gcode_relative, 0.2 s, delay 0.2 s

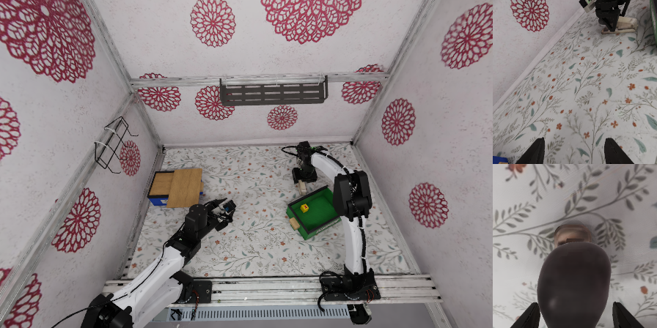R 463 -209 34, 13 1 -99, 5 -100 0, 60. L 273 139 159, 75 -54 -38, -66 -58 -47, 52. Camera -115 52 888, 64 1 -77, -2 -100 -3

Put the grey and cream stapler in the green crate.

T1 G91 G1 X0.4 Y0.0 Z0.3 A0.0 B0.0 C0.0 S60.2
T2 G91 G1 X0.0 Y0.0 Z0.0 A0.0 B0.0 C0.0 S52.2
